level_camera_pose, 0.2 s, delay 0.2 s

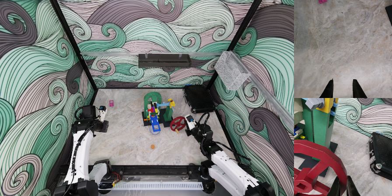R 274 742 415, -27 33 90, 89 -28 37, 11. L -267 697 358, 6 88 46, 99 0 -14, 30. Camera 887, 0 76 64, 100 0 0
R568685354473533590589472537011 L433674339506588546599500486030

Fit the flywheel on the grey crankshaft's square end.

R562669357480506598595475521000 L433674339506588546599500486031
